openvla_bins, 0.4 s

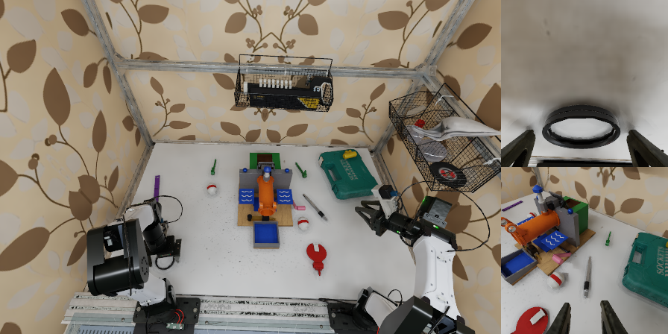R 356 128 763, -57 -29 77, 78 -47 41, 30. L -305 331 844, 3 82 58, 99 -12 11, 93. Camera 879, 1 -64 -77

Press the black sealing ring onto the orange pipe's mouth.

128 128 128 128 128 128 79 128 128 128 128 128 128 254
